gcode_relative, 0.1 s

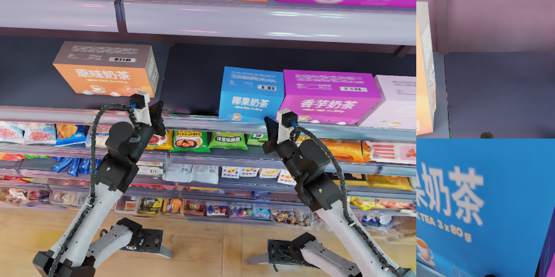R 324 -126 314, 89 44 -6, 44 -90 1, 0. L 348 203 327, 96 -28 0, -28 -95 11, 0. Camera -81 27 894, 49 3 -87, 8 -100 1

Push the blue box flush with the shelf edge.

T1 G91 G1 X-5.0 Y-0.2 Z-0.6 A-0.1 B0.0 C-0.2 S0.0
T2 G91 G1 X-0.9 Y14.9 Z0.2 A0.1 B0.0 C-0.1 S0.0
